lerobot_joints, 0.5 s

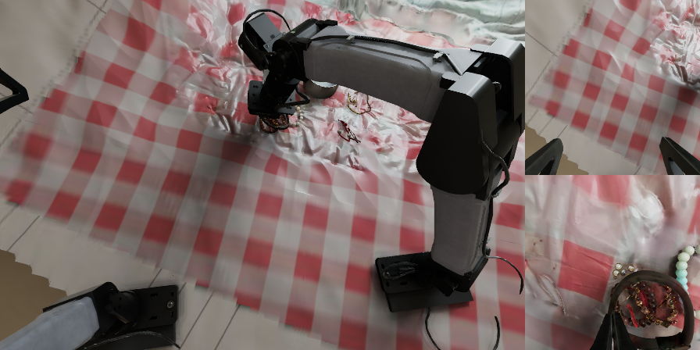R joints 37 130 108 -52 0 43, 402 -7 45, 20 16 -97, -10 -98 -18, 3. L joints 13 76 98 -83 7 10, 275 356 315, 49 -1 -87, 2 -100 2, 92. Camera 64 58 554, 33 -8 -94, -11 -99 4
{"right_j1.pos": 36.9, "right_j2.pos": 130.4, "right_j3.pos": 107.5, "right_j4.pos": -51.7, "right_j5.pos": 0.1, "right_j6.pos": 42.9, "right_grip.pos": 3, "left_j1.pos": 13.3, "left_j2.pos": 75.9, "left_j3.pos": 98.3, "left_j4.pos": -83.4, "left_j5.pos": 7.5, "left_j6.pos": 10.3, "left_grip.pos": 100}

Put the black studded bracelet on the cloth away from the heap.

{"right_j1.pos": 36.8, "right_j2.pos": 127.1, "right_j3.pos": 105.5, "right_j4.pos": -50.7, "right_j5.pos": 0.2, "right_j6.pos": 43.3, "right_grip.pos": 0, "left_j1.pos": 13.3, "left_j2.pos": 75.9, "left_j3.pos": 98.3, "left_j4.pos": -83.4, "left_j5.pos": 7.5, "left_j6.pos": 10.3, "left_grip.pos": 100}
